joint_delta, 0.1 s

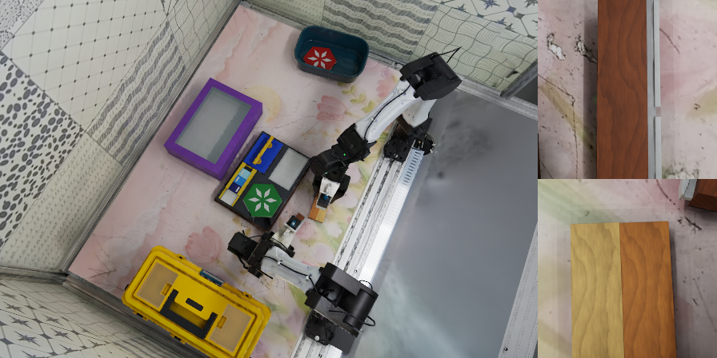R joints 56 96 43 -12 -16 -34, 148 10 17, -3 49 -87, 100 7 1, 47. L joints -6 87 40 -44 27 96, 202 203 31, -8 -48 -87, -98 19 -1, 30. Camera 158 376 1189, 14 -28 -95, -89 -45 0

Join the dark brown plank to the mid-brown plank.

R500500500500500500455 L495498486506488494470
